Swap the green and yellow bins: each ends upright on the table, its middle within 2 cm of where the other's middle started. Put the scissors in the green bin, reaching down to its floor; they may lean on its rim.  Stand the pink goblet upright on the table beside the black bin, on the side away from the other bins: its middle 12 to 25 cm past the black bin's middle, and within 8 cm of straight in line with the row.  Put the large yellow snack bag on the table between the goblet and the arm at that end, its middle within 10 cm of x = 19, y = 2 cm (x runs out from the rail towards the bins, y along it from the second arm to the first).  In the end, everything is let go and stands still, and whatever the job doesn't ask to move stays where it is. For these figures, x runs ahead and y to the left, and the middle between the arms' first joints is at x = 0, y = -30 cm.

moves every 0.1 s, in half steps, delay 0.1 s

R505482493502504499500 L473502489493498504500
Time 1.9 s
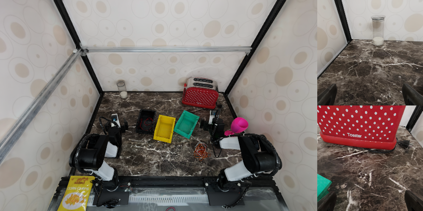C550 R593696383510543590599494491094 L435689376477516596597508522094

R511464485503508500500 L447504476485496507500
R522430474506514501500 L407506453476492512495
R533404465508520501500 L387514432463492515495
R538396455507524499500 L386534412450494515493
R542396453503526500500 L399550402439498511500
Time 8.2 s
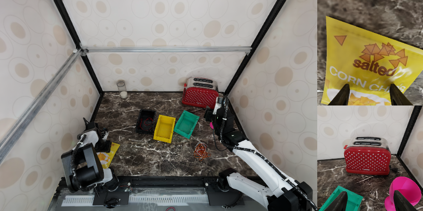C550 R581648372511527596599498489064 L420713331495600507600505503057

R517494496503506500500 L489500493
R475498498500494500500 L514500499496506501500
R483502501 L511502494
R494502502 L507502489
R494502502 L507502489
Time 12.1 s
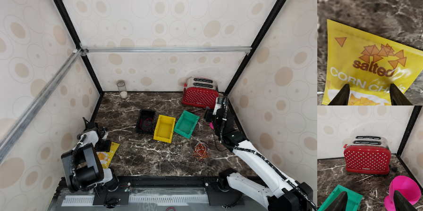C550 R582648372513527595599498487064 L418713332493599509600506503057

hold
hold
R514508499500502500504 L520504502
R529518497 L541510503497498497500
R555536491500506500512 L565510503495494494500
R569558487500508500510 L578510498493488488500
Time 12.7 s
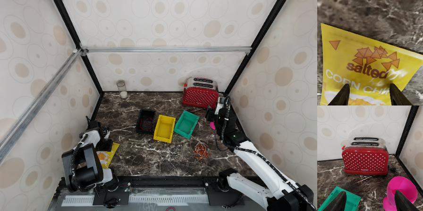C550 R586648371515526595599499485069 L422713333493599509600507501057

R574572486497506500514 L572510490489484486500
R572570490497504500509 L563510485489482486500
R562556493500502500511 L541484484490484488500
R549548496503498500507 L529456484494488489500
R530536499504496499506 L518420493510498490500
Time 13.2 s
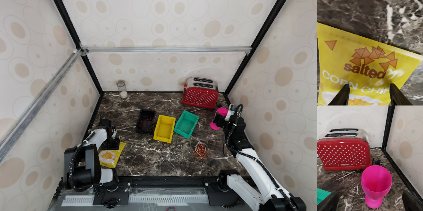C550 R604660368525529592597500474089 L432712334496600505600503504057

R520528499504494499500 L515396506526506491500
R506516501504492499500 L515400511542516491495
R498510501503494497500 L514420514546524490495
R493510501503494497500 L513442515549528491495
R493512501 L515454521552530491500
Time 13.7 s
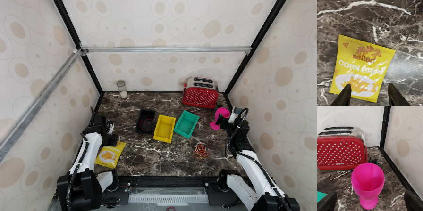C550 R609663368524528593597500474092 L434694337501596527600499500052

R494514499 L517458527555534491500
R494514499 L518454534560536492500
R496514498 L516456539556532493500
R496516498 L518460537553530495500
R496516498 L517472530537524498500
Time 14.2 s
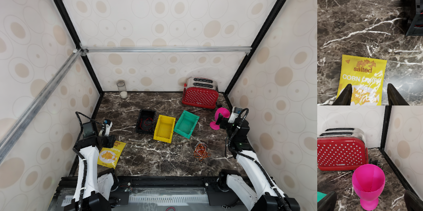C550 R608662368524527593597500475093 L434686339510583555599498486051

R496516498 L513482523524518498500
R496516498 L510488518517512499500
R496516498 L506492513513508500500
R496516498 L503494510510506500500
R497516500 L503496510510506500500
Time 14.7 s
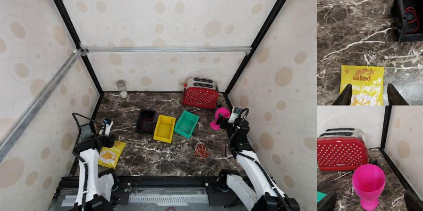C550 R608662368524527593597500475093 L436683342515577562598499478051

R496516498 L502496509509504498500
R496516498 L502496509509504498500
R496516498 L502496509509504498500
R496516498 L502498509507504499500
R496518498 L502498509507504499500
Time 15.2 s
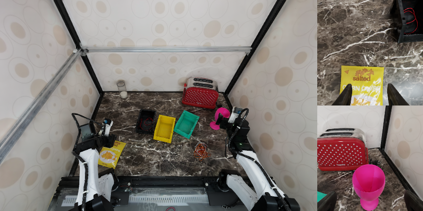C550 R608662368524527593597500475093 L436683342515577562598498478051

R497514500 L502498509507504499500
R498506501 L502496509508504501500
L502496509508504501500
L502496509508504501500
L502496509508504501500
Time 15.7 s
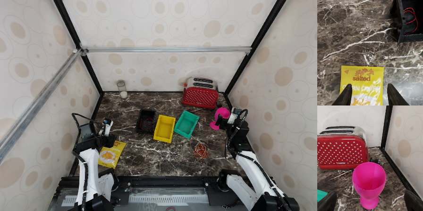C550 R608664368523528593597500476093 L436683342515577562598498478051

R498504501 L502496509508504501500
R498506501 L504496507507504499500
R500506500 L502498506506502498500
R500506500 L501498504
R500506500
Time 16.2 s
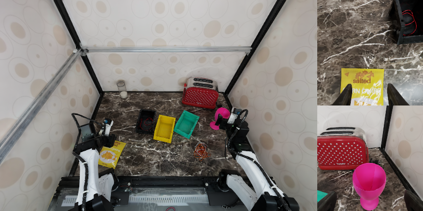C550 R608663368523527594597500476093 L436683343516576563597499476051

R500506500
R502506499
R502506499
R500504500
R500504500
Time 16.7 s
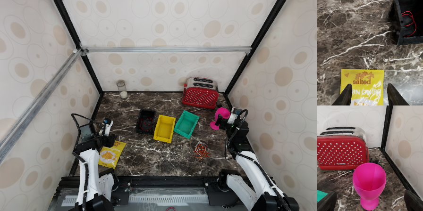C550 R608664368523527594597500476093 L436683343517575564597499476051

R500504500
R504524517
R506542536
R512560555
R515564565
R517544571507500499500
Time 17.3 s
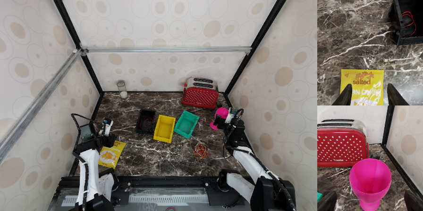C550 R609674373523532592597499476093 L436683343517575564597499476051

R519516577514500499500
R520498574517500499500
R518484573519500498500
R513466554520500499500
R507464533517500499500
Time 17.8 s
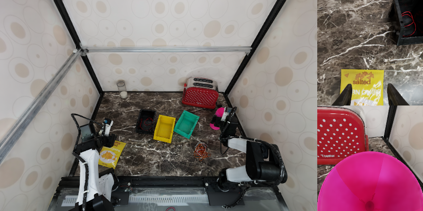C550 R612685385522534591597499476093 L436683343517575564597499476051

R504468517512500498473
R504476515509500498473
R505480512506502501486
R505482512506502501493
R505482512506502501493
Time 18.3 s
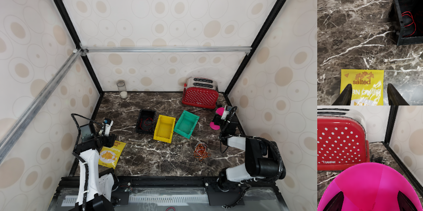C550 R612683387522530593597499477074 L436683343517575564597499476051

R505482512506502501493
R505456512
R505432512
R505420509
R503420503
R503456500
R503488497493502501490
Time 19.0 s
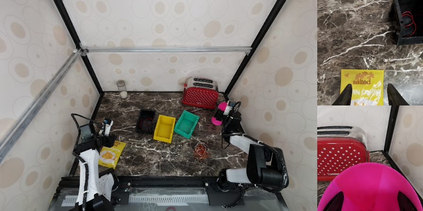C550 R612671389522525594597500477074 L436683343517575564597499476051

R502504496493502501490
R503500497
R503492500
R503490500
R503490500
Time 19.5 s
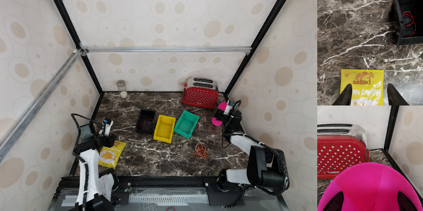C550 R612672388522529593597500477074 L436683343517575564597499476051

R503488500
R503488500
R503488500
R503488500
R503488500
R501488502
R501486502
R501488502
R503490500
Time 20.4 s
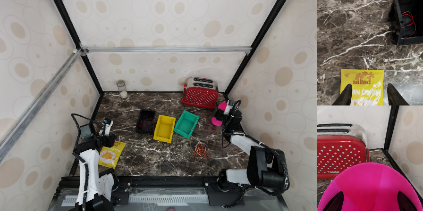C550 R612672388522529593597500477074 L436683343517575564597499476051

R503492500
R503492500
R474472500503498500490
R449454501503494500490
R406424499503490500490
R378406499501486502490
R363414497498484501490
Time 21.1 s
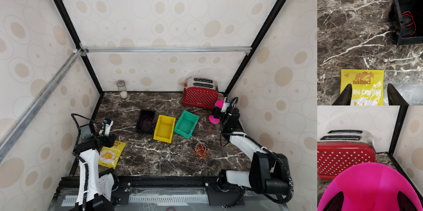C550 R602663389517526595599499483074 L436683343517575564597499476051

R364432492493484501490
R360466491489478499490
R355488490487472497490
R346510495489464499490
R339526500490458498490
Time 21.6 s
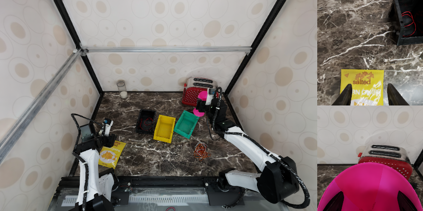C550 R569646388496524597600500505074 L436683343517575564597499476051

R335532501490456498490
R327526500494452499490
R319512501498452501490
R317506501503450503490
R317502501505452503490
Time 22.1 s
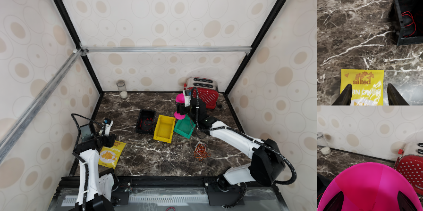C550 R535652387468531590594499534074 L436683343517575564597499476051

R315500499505454503490
R314500498505456503490
R313502496504456505490
R314504495504458505490
R316510493503460503490
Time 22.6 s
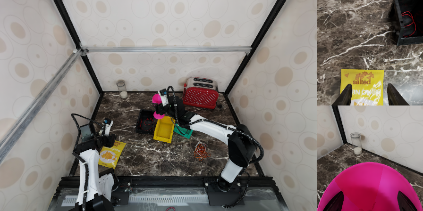C550 R499653387443529577580500560074 L436683343517575564597499476051

R318516489503462500490
R318524487500464497490
R328532486498466494490
R339540487496468493490
R376544485495476491490
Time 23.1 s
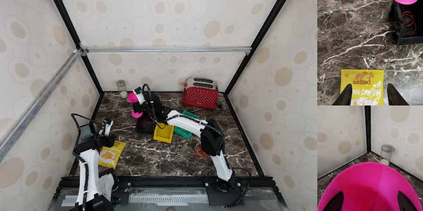C550 R463651388426524563565500576074 L436683343517575564597499476051

R406548487494480489490
R449550488493488488490
R474544490492492491490
R488542492492494491490
R489536493495496494490
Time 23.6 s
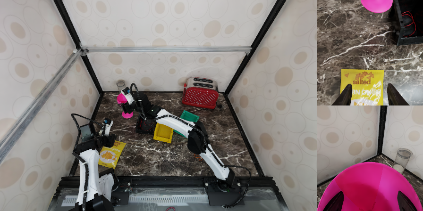C550 R449653387421526556558500581074 L436683343517575564597499476051

R491532495496496495490
R489530496497496497490
R489532496496496495490
R489530496
R489530496
R489530496
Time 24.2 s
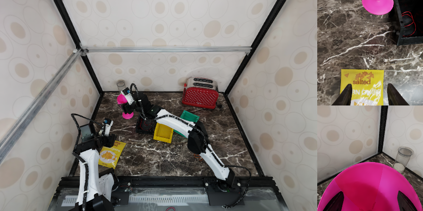C550 R449653386421527556558500582074 L436683343517575564597499476051

R490530498
R490530498
R489530496
R490530498
R474554506
R457576514
R444618520
R443656519496496493490
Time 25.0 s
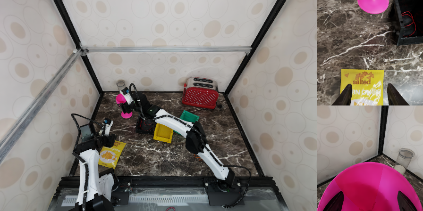C550 R446655388421525556558500582074 L436683343517575564597499476051

R458660509496496493490
R470638501
R481588495
R482556494505496506490
R484538493505496506490
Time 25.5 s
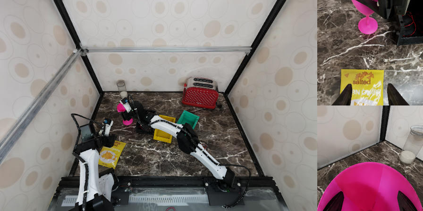C550 R442679391422531555557500582074 L436683343517575564597499476051

R486536493
R488542492500496500521
R490546490499496498521
R490548490497496497514
R491554489496496495500
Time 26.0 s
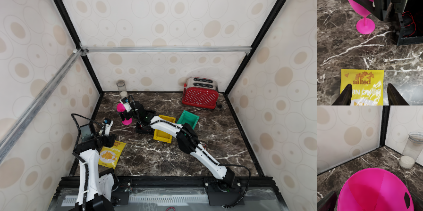C550 R441677392421526556557500582093 L436683343517575564597499476051

R491556489495496494500
R491558489495496494500
R514540473495496494500
R535522458495496494500
R567490437495498494500
R581414431
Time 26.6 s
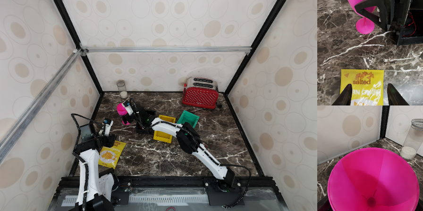C550 R446686388423534554558500582093 L436683343517575564597499476051

R601384440500514513500
R620396453494530515500
R640452468479546509491
R653508478468558503491
R661538484459564497489
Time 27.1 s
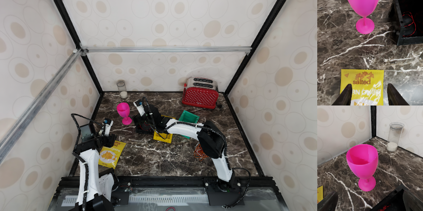C550 R469669377429534562567506574087 L436683343517575564597499476051

R670552487455568493493
R679548488454570494490
R685546485455572493494
R690550486454574491491
R692556482453574490494
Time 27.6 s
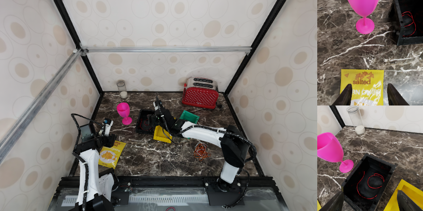C550 R498670374456550574589520540072 L436683343517575564597499476051

R693564473449572488491
R698568467447572486494
R698566461446570485491
R699566455446570485493
R691562452448568484491
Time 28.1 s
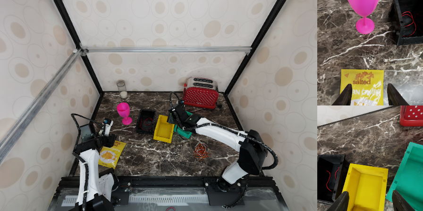C550 R531673374487569571597525493058 L436683343517575564597499476051

R684560450449564485494
R650552449455552486495
R618540452463540489500
R568530457472524492500
R536520465482512494500
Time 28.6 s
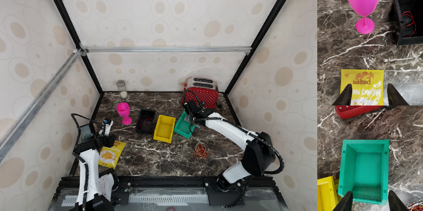C550 R560679371513584553588515454049 L436683343517575564597499476051

R518516472486506496500
R515512477489504496500
R513512479491502495500
R512510480491502495500
R510510481491502495500
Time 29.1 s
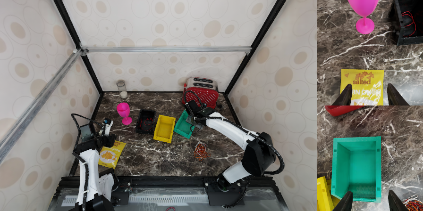C550 R562680369515585550586513452049 L436683343517575564597499476051

R513510481491502495500
R512510483492502494500
R512508483493502495500
R512508483493502495500
R513508484493502495500
R513510484492502494500
R513510484492502494500
R513510484492502494500
R513510484492502494500
R517530496492502494500 L528500508503502503500
R522548511493502495500 L555502520504506505500
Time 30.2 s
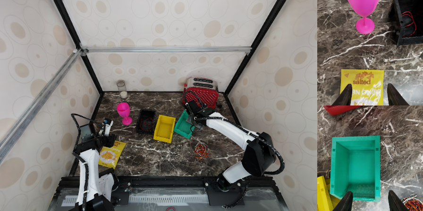C550 R562680369515586549586513451049 L436683343517575564597499476051

R523578525495500497500 L600502534508508506500
R524604535493500495500 L619502547512504505500
R515612531493498495500 L628498552517494504500
R507604528 L625494558521484503500
R502584522 L625488555524476501500
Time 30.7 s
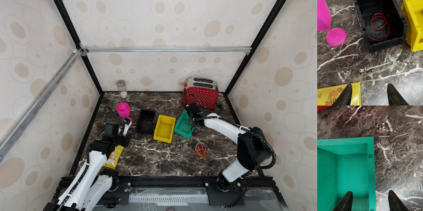C550 R566693373518587546585509448049 L463686346525575562591504459051

R502572519 L628486552526472500500
R502550512501496502460 L633476548529470494500
R502536506500496500460 L642458549535470489500
R503526500499496498471 L650452540535468486500
R502522499496496498491 L653456529534470485500
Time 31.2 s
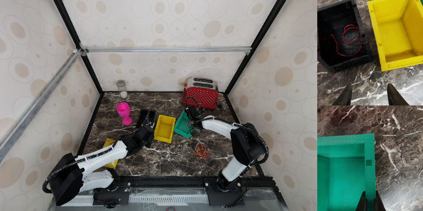C550 R566701376517586548586511449009 L493691348520573566591512459051

R505522496496498498492 L643462517531470485500
R503522495496498498492 L628468508527470486500
R511498494 L595474505523472487500
R518474490 L569478502518476490500
R539438491496492498492 L529484504513480494500
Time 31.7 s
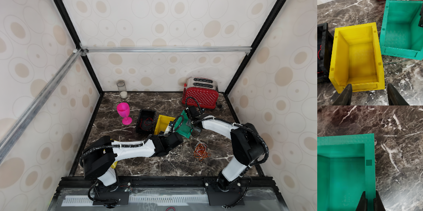C550 R567701376517586548586511450009 L522688348518563575594511469051

R557404494497488497492 L508488506512484498500
R578398506502480499492 L497490505508488501500
R590414509502474499492 L498492504507492502500
R599466501495468497492 L503492503507494502500
R600504498492464496492 L504492502506496501500
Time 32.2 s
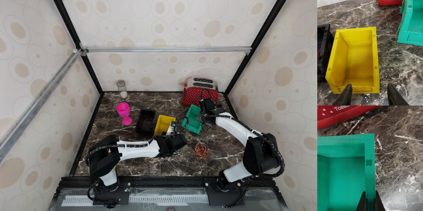C550 R582685377514586550587512453009 L523687349514561578596510475051

R572522500493464498492 L505492503506496501500
R548530499497466500492 L505492503506496501500
R514518504503472500492 L505492503506496501500
R493506511507478502492 L505492503506496501500
R487498513507486502492 L505492503506496501500
